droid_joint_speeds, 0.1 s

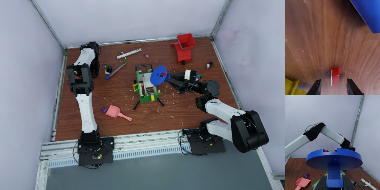R joints 15 60 16 71 -55 12, 213 -104 291, 29 93 24, 93 -34 17, 19. L joints -2 137 114 -67 -16 91, 463 335 24, 2 26 -96, -100 5 -1, 34. Camera -199 45 936, 46 -2 -89, -9 -100 -2

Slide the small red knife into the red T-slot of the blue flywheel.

[0.00, 0.00, 0.00, 0.00, 0.00, 0.00, 1.00, 0.00, -0.02, -0.05, 0.04, -0.02, 0.00, 1.00]
